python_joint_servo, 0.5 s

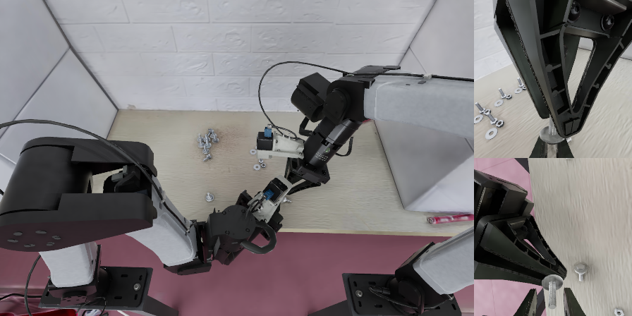R joints 34 91 66 -62 -28 -45, 189 -87 105, -23 41 -88, 95 -11 -30, 25. L joints -77 111 29 70 -35 1, 184 -71 78, 73 -66 -18, -68 -72 -14, 10. Camera -85 12 569, 60 3 -80, 3 -100 -1
right.servo_j([0.594, 1.592, 1.150, -1.085, -0.487, -0.792])
right.gripper.move(0.025)
left.servo_j([-1.349, 1.937, 0.498, 1.221, -0.610, 0.017])
left.gripper.move(0.010)

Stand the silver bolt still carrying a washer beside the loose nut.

right.servo_j([0.593, 1.587, 1.152, -1.084, -0.487, -0.792])
right.gripper.move(0.000)
left.servo_j([-1.350, 1.936, 0.498, 1.221, -0.609, 0.020])
left.gripper.move(0.000)
